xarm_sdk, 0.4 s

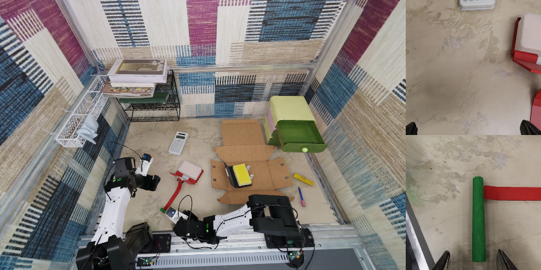R 86 183 27, 40 65 -65, 85 -52 0, 46. L 262 312 115, 53 -20 -82, -34 -94 1, 94. Camera -109 46 883, 63 0 -78, -3 -100 -3
right.set_servo_cartesian([85.6, 182.7, 26.7, 179.7, -49.6, 58.7])
right.set_gripper_position(416)
left.set_servo_cartesian([262.4, 311.8, 114.9, 179.5, -34.7, -19.4])
left.set_gripper_position(849)

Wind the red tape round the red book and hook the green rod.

right.set_servo_cartesian([90.8, 193.6, 7.2, 179.6, -48.5, 59.9])
right.set_gripper_position(412)
left.set_servo_cartesian([262.6, 311.8, 114.9, 179.5, -34.6, -19.4])
